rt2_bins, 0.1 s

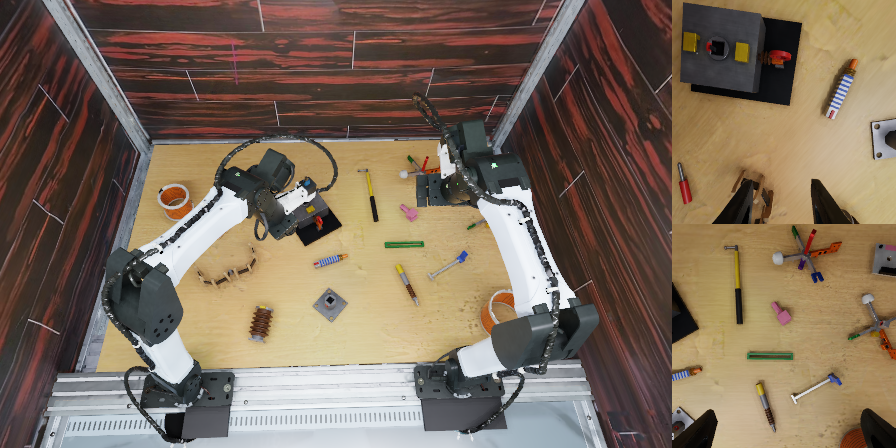R 348 -261 268, 46 0 -89, 1 -100 0, 93. L 339 86 162, 21 -22 -95, -78 -63 -3, 41. Camera -108 -8 936, 50 -3 -86, -3 -100 1

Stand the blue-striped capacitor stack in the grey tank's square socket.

0 128 128 128 128 128 128 0 125 122 122 129 129 119 141
